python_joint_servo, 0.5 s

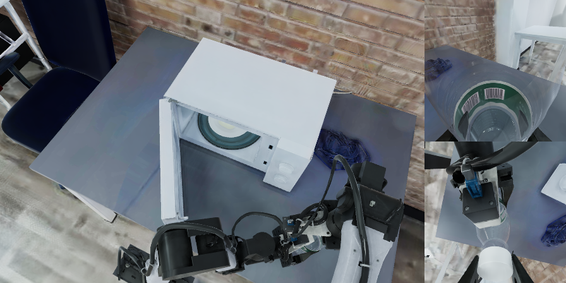R joints 0 88 99 -95 0 -114, 264 -180 256, 10 0 -100, 90 42 9, 33. L joints -53 109 29 70 0 0, 269 -179 115, 59 -79 -15, -80 -60 -1, 55. Camera 2 -6 971, 44 21 -87, 43 -90 0
right.servo_j([0.006, 1.542, 1.723, -1.662, 0.006, -1.990])
right.gripper.move(0.033)
left.servo_j([-0.931, 1.894, 0.507, 1.224, 0.003, 0.008])
left.gripper.move(0.055)

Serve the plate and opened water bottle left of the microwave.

right.servo_j([0.004, 1.501, 1.768, -1.657, 0.010, -2.022])
right.gripper.move(0.000)
left.servo_j([-0.931, 1.894, 0.507, 1.232, 0.005, 0.000])
left.gripper.move(0.014)
